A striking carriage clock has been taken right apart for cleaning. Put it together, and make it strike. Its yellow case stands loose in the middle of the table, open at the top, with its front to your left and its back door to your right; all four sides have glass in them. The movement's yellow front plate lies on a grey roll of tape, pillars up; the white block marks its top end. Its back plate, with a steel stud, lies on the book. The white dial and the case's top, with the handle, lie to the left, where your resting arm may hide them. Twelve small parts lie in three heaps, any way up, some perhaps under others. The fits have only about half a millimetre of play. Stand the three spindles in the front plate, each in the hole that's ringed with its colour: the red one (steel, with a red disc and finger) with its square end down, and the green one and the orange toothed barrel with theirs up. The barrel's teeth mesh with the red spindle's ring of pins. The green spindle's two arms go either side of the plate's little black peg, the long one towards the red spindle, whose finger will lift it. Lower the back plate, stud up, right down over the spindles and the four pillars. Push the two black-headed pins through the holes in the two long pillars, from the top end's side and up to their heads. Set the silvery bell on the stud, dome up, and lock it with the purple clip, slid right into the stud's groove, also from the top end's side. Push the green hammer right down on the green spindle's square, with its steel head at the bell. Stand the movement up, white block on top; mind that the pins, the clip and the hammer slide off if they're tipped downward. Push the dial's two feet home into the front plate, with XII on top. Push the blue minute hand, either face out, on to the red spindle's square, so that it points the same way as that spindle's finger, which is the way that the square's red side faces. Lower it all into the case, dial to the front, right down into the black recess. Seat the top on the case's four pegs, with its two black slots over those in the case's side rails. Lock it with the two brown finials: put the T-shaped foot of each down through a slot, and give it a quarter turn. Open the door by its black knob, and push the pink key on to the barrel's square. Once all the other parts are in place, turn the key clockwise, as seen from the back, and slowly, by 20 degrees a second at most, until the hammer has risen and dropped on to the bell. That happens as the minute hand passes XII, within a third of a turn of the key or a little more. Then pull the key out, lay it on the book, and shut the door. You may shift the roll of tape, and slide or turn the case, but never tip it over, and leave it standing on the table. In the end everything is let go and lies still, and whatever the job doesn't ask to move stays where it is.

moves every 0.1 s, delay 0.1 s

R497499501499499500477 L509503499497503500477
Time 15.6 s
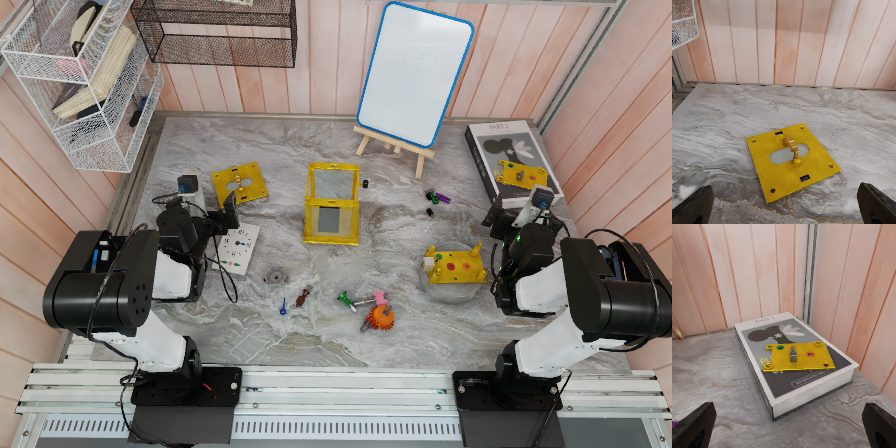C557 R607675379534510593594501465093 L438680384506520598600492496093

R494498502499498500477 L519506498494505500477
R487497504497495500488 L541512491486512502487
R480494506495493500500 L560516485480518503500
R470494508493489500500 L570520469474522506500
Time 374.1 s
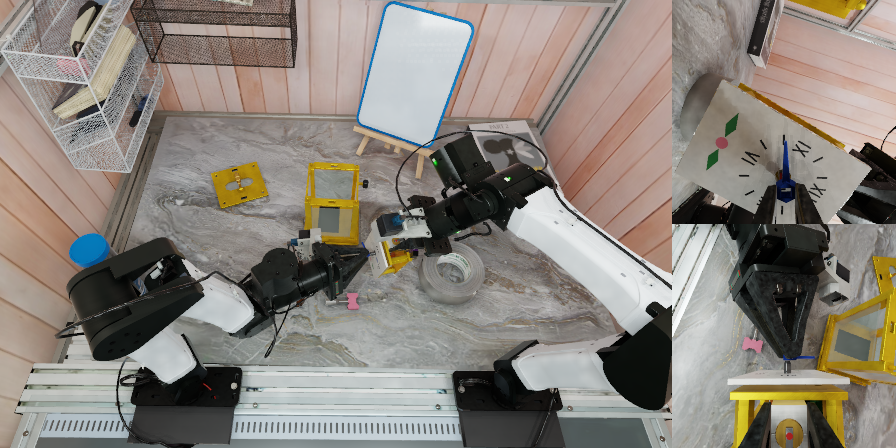C557 R530658341437578505476475594020 L521670343588509548493405529012

L503501499
L502501499
hold
hold
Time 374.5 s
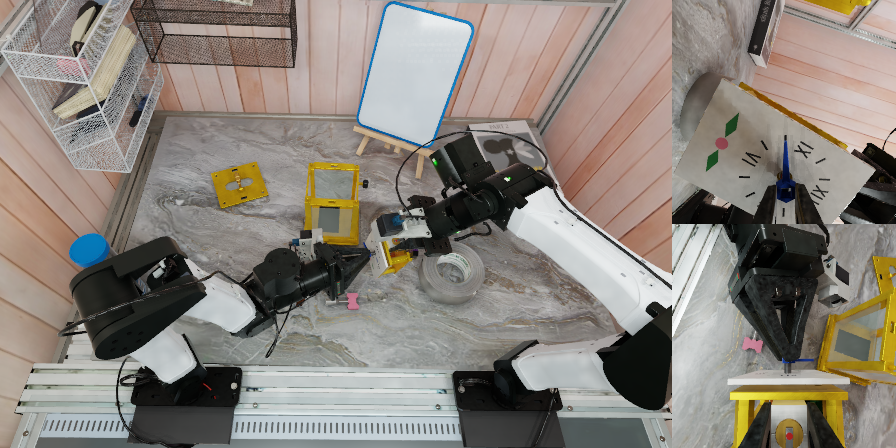C557 R530658341437578505476475594020 L521670342588509548494405530012

hold
hold
hold
hold
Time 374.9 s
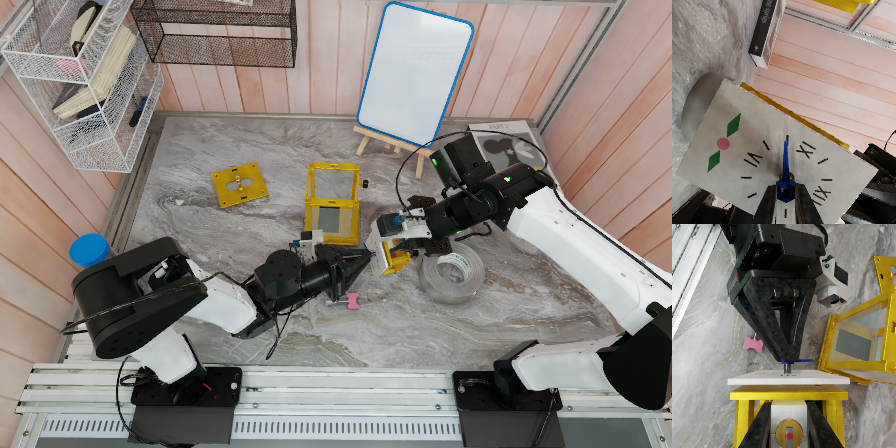C557 R530658341438578505476475594020 L521670342587509548494405529012

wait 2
L502499501
L504500501
L504500501
L502500501
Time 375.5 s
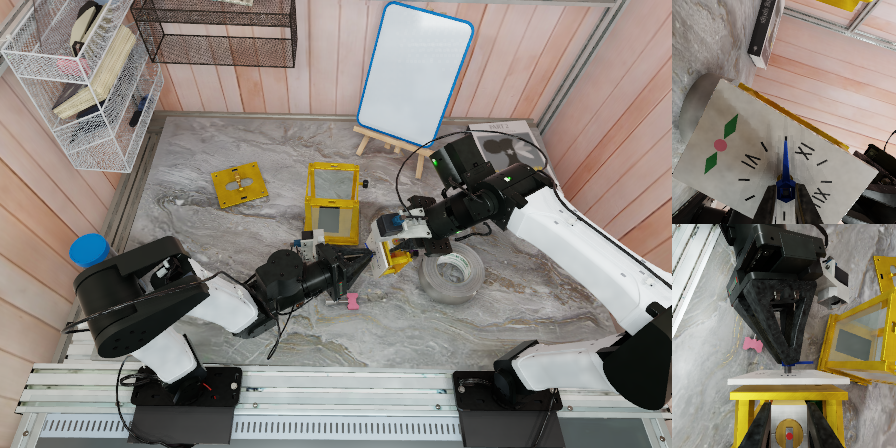C557 R530658341438578505476475594020 L522670342587509548493405529012

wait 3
L501500500
L503500501
L504500501
L505501501
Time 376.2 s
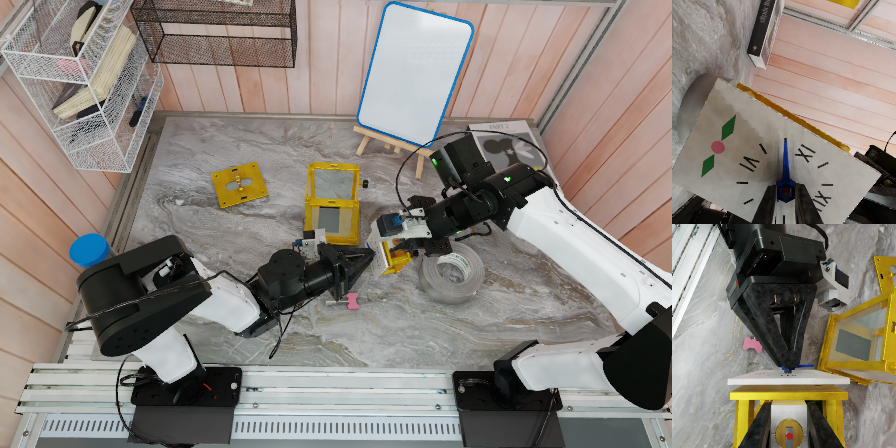C557 R530658341438578505476475594020 L523670343587509548493405529012

L503501500
hold
hold
hold
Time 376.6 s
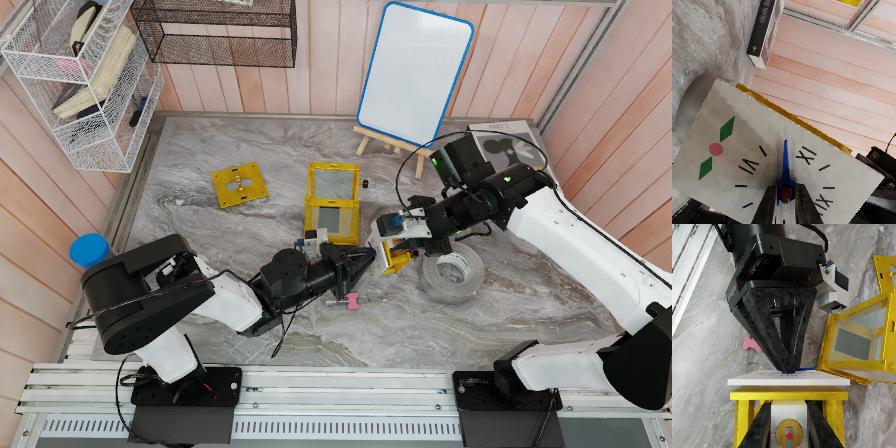C557 R530658341438578505476475594020 L524670343587509549493405529012

L501500499500500500514
hold
hold
L500500500500501500489
L500500500500501500489
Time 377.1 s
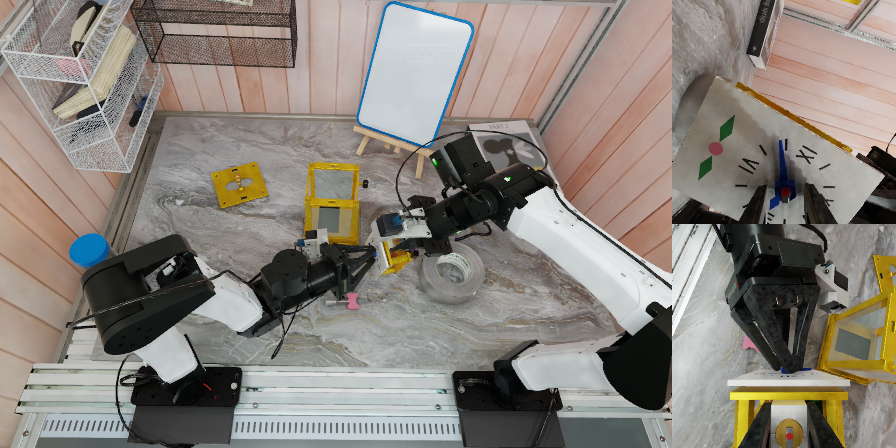C557 R530658341438578505476475594020 L524670343587509549493405529020

L500500500500501500493
hold
hold
hold
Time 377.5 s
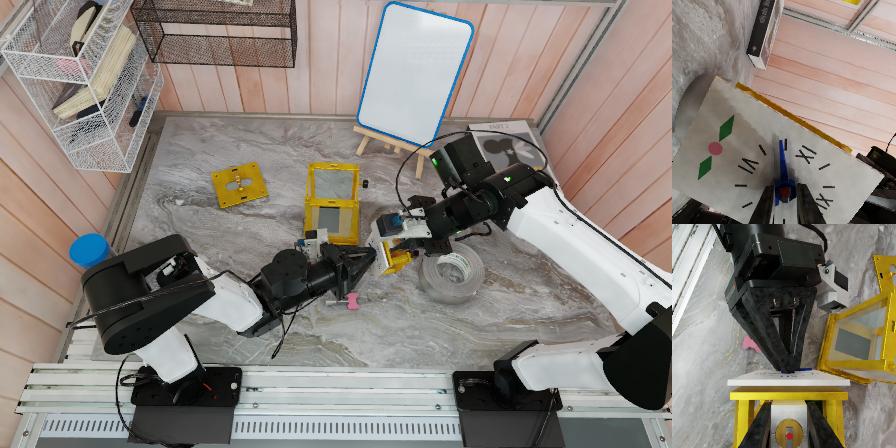C557 R530658341438578505476475594020 L524670343587509549493405529014

L500501500500500500521
L501500499500500500521
L501500499500500499512
hold
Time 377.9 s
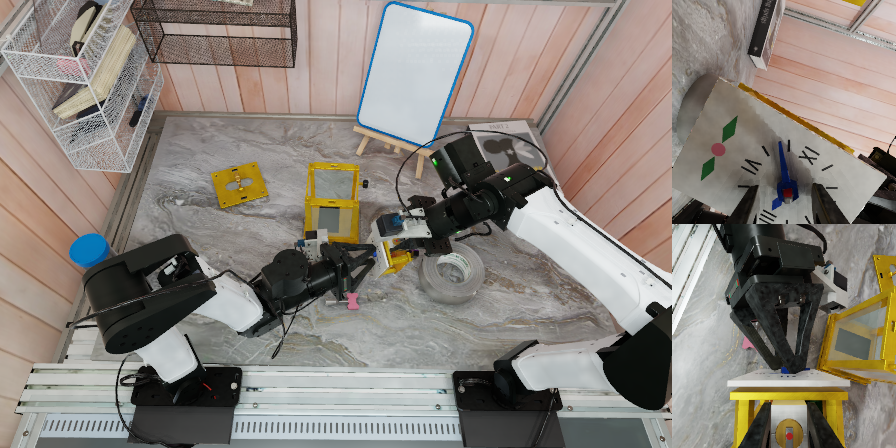C557 R530658341438578505476475594020 L524670343587509549494405529033

hold
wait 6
L495498499
L491498499
L482497493
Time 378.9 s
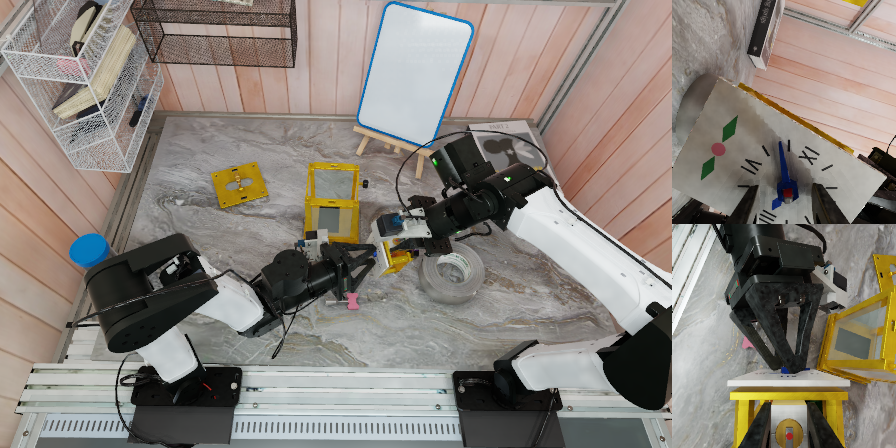C557 R530658341438578505476475594020 L524670343587508549493405529033

L474497487
L472493488500499503493
L475491493501498506493
R503495505496516500490 L481494502501497512494
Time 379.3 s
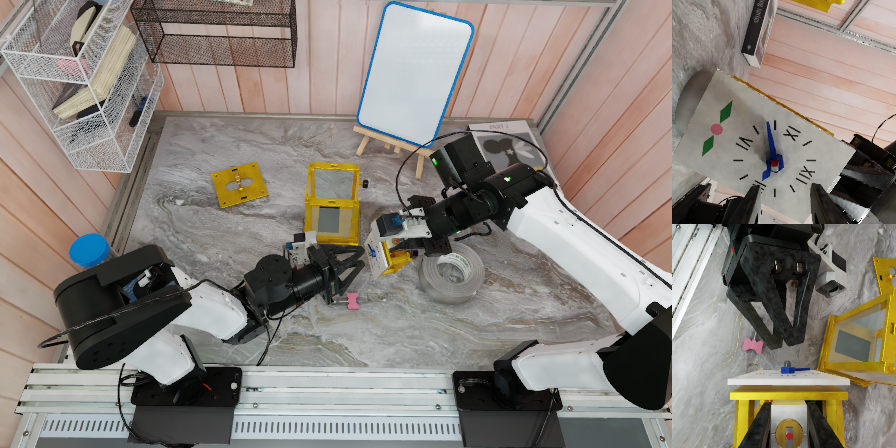C557 R530658341437578505476475594020 L518666340587504550489404527030

R504490509492531501490 L483503508501496519500
R506483515488551503490 L485509515500495526500
R509478521486565503490 L486506519501494529500
R512476528485572503490 L483505522502494534500
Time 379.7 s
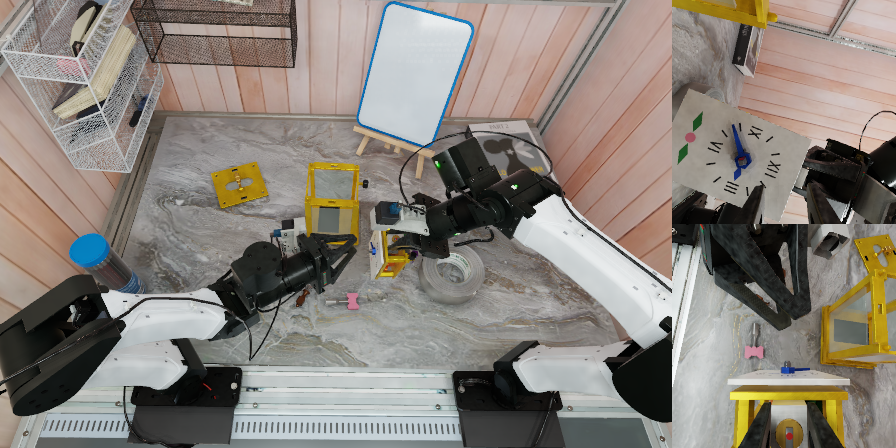C557 R530655341438577514502484599020 L514657343584508554496403522027

R515475534485575503490 L479508523503494539500
R515477535489564502490 L472510530503494547500
R514477533495552502490 L466510533503494554500
R512486526499535500490 L460513538501498563500
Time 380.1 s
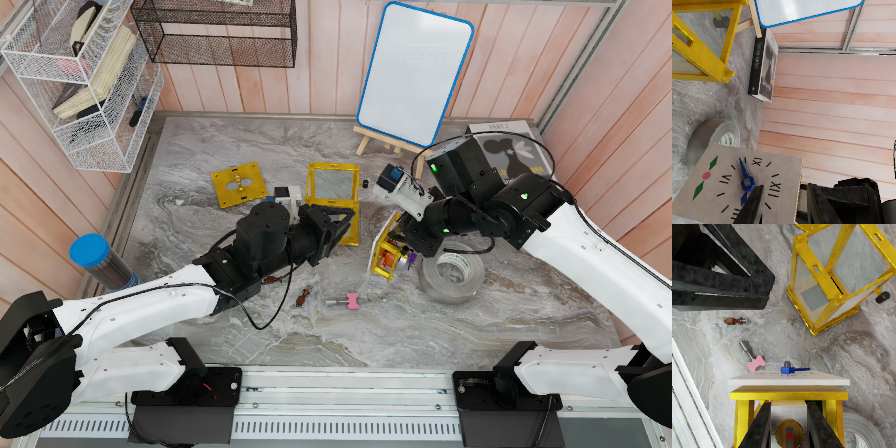C557 R531649344450580533557501582020 L511649353575526561522403514027

R512493520501523498490 L455521540499501570500
R510495516503515497490 L450534539494507574500
R508493516504510497490 L445541533489511575500
R506492516506508497490 L444546527484516572500
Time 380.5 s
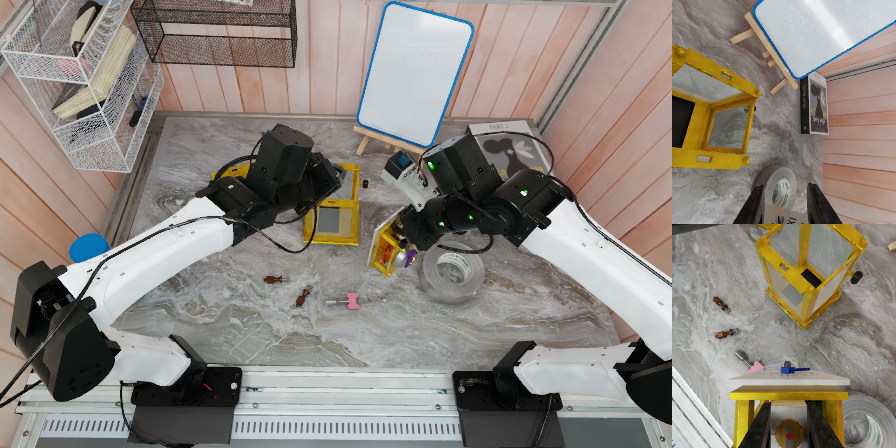C557 R533649346456581538571506570020 L505644372550557565569428509027

R505491516506507497490 L444545522481519568500
R505491515506506498490 L453547511481519557500
R504493511505505498490 L462548501482518546500
R503497508504503498490 L472539490485513532500
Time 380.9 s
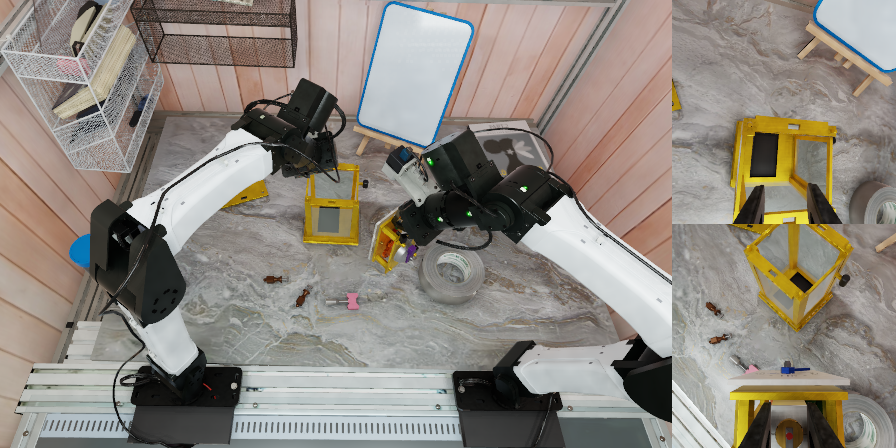C557 R533647348459581542574504567020 L497655386519582554597476502027

R502499505502502499490 L479526488489508521500
R500499503 L483512489494504513500
R499499502 L485504491496502509500
R499498501 L487503491496501508500
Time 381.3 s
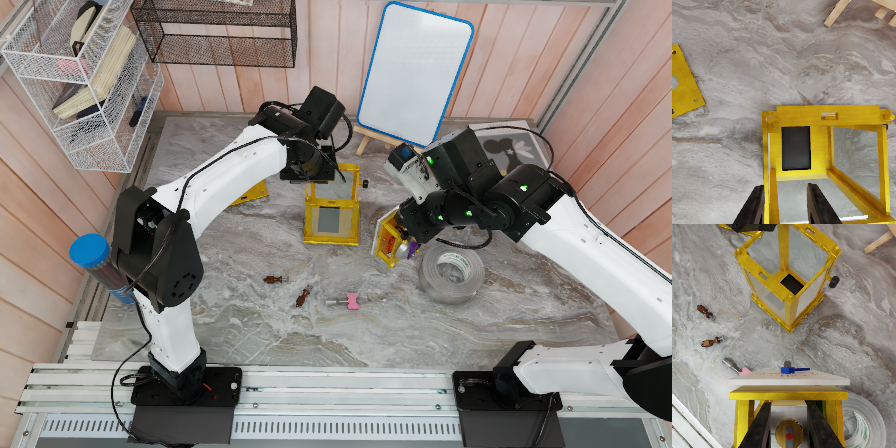C557 R534647350461581544576501565020 L494662385509588546600492495027

R499498501 L487503491496501507500
R499498501 L487503491496501507500
L487503492496501507500
L489502492497500506500
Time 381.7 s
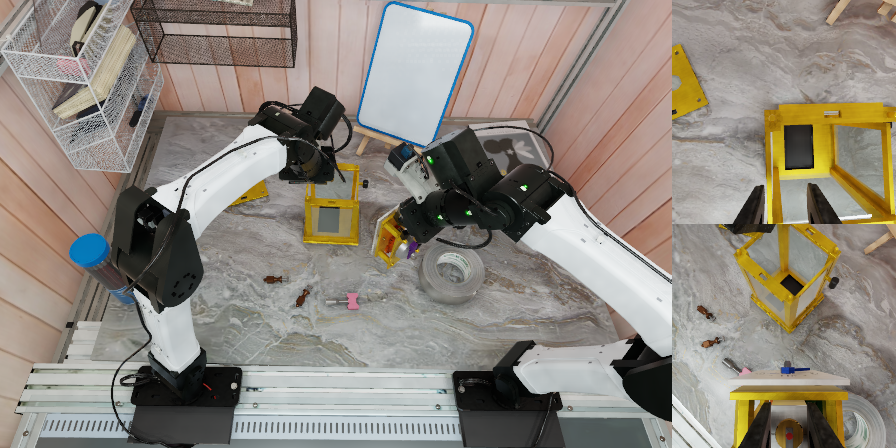C557 R534647350461581544576501565020 L493663385508589546600494494027

L491501494498500504500
L494501496498500503500
L497500498
hold
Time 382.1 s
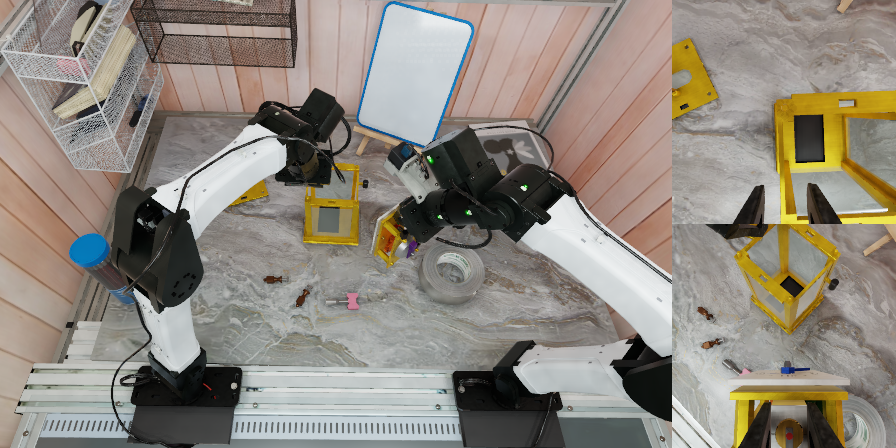C557 R534647350461581544576501565020 L491663383504590543600499494027

hold
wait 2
L499503503501499499500
L497506504500498499500
L497514507
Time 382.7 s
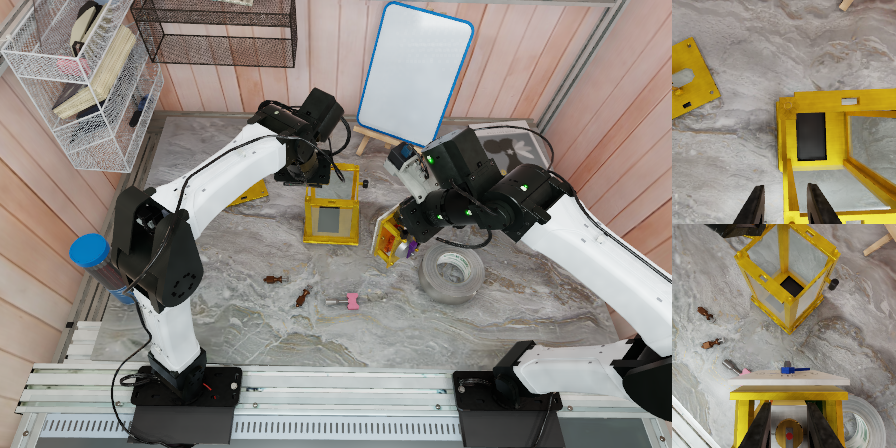C557 R534647350461581544576501565020 L490663383503590543600499494027

L499522508
L501526508
L503526507
L504521507
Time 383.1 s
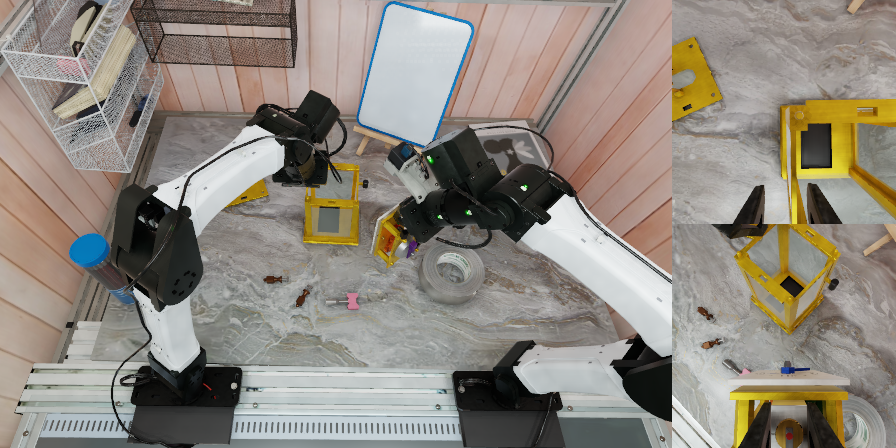C557 R534647350461581544576501565020 L489666385503590544600499496027

L503517505
L503513503
L502512501
L502511500
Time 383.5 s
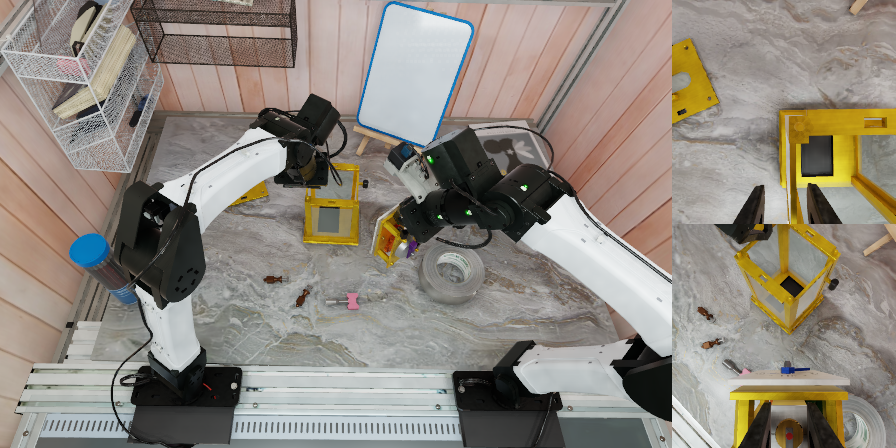C557 R534647350461581544576501565020 L490669387503590544600499496027

L502511500
L502511499498500500481
L502511499498500500481
L501510499498500500490
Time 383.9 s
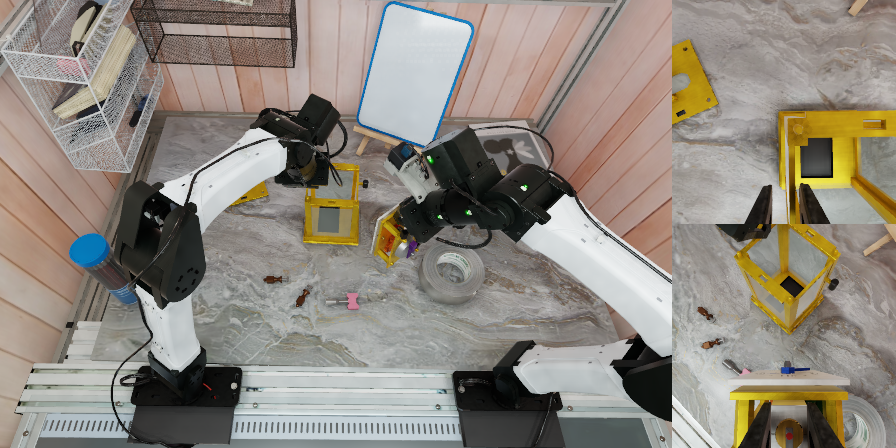C557 R534647350461581544576501565020 L490669387504589545600498496013

L499509498
L499506498
L498503498
L498501498
